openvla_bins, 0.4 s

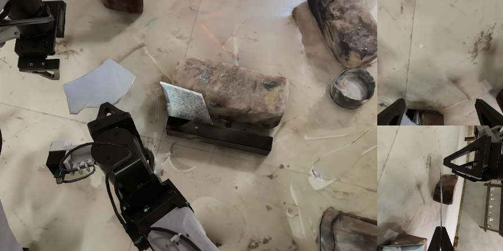R -143 -27 655, -39 -66 64, -13 -64 -75, 1. L -255 -138 723, 3 36 93, -3 -93 36, 91. Camera 755, 0 -36 -93

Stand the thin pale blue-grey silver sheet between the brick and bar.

146 125 96 110 138 140 0 128 126 127 129 128 127 255
